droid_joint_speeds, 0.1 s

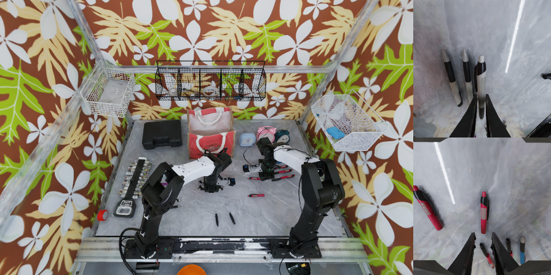R joints 13 107 71 -54 0 -73, 321 -228 36, -1 0 -100, 100 -7 -1, 29. L joints -45 115 82 -58 0 44, 255 44 38, -2 2 -100, -100 0 2, 10. Camera -105 63 901, 62 0 -78, 0 -100 0

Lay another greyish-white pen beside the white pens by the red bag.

[0.00, 0.00, 0.00, 0.00, 0.00, 0.00, 0.68, 0.00, 0.00, 0.01, 0.00, 0.00, 0.00, 1.00]
